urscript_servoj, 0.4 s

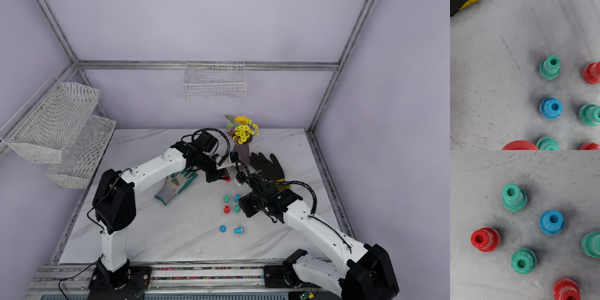R joints 33 64 44 -39 -4 0, 227 -140 124, 40 33 -85, 56 -82 -6, 40. L joints -40 115 98 -44 26 37, 329 -68 151, 6 -62 -78, -99 -10 0, 17. Camera -128 -52 866, 64 -1 -77, -1 -100 1
servoj([0.5697, 1.1098, 0.7678, -0.6784, -0.0643, 0.0033]) # right
rq_move(152) # right
servoj([-0.6957, 2.0059, 1.7027, -0.7644, 0.4553, 0.6468]) # left
rq_move(211) # left

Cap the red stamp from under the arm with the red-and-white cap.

servoj([0.5711, 1.1062, 0.7937, -0.7344, -0.0222, -0.0301]) # right
servoj([-0.7747, 2.4705, 2.3556, -1.3099, 0.1332, 0.6164]) # left
rq_move(255) # left
